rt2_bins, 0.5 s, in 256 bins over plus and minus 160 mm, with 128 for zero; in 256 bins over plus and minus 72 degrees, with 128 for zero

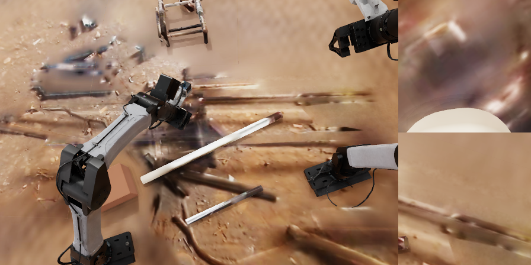R 277 -448 313, 46 -1 -89, -1 -100 1, 95. L 356 29 39, 18 -27 -95, -79 -61 2, 72. Camera -10 0 856, 32 -2 -95, -31 -95 -9

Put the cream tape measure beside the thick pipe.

0 128 128 128 128 128 128 0 119 74 121 125 122 92 103
